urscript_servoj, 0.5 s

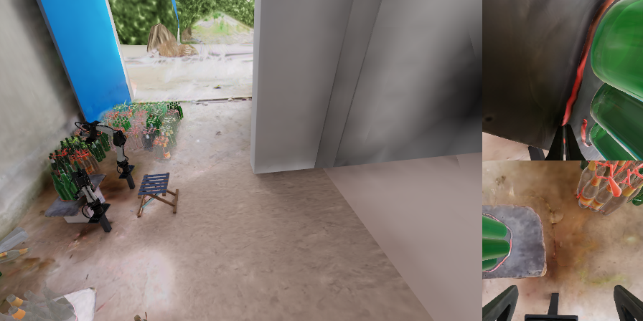R joints -13 77 99 -84 -6 -12, 277 -324 527, 48 0 -88, 1 -100 1, 94. L joints -50 78 30 -12 -8 -110, 206 71 242, 41 -28 -86, 78 -39 50, 3. Camera -1187 1599 1693, 0 -82 -58, -100 0 0
servoj([-0.2193, 1.3479, 1.7206, -1.4584, -0.1098, -0.2100]) # right
rq_move(0) # right
servoj([-0.8681, 1.3678, 0.5266, -0.2177, -0.1365, -1.9261]) # left
rq_move(248) # left

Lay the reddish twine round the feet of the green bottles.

servoj([-0.8738, 1.3796, 0.5347, -0.1646, -0.1447, -1.9422]) # left
rq_move(255) # left
